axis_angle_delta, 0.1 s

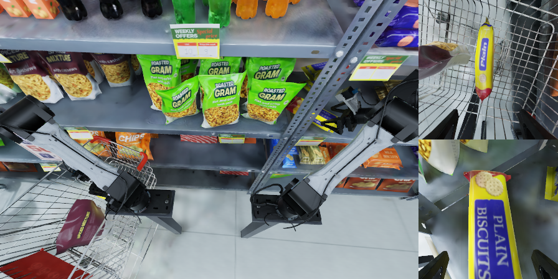R 350 -444 48, 47 61 -64, 79 -62 -1, 95. L 104 457 -175, 2 21 -98, 99 -11 -1, 73. Camera -139 3 651, 51 2 -86, 5 -100 0

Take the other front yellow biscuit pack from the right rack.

right position: 0.0 0.4 -1.9; rotation: -0.66 0.53 0.53 2.9
left rotation: -0.87 0.49 0.01 0.1; gripper: 7.4
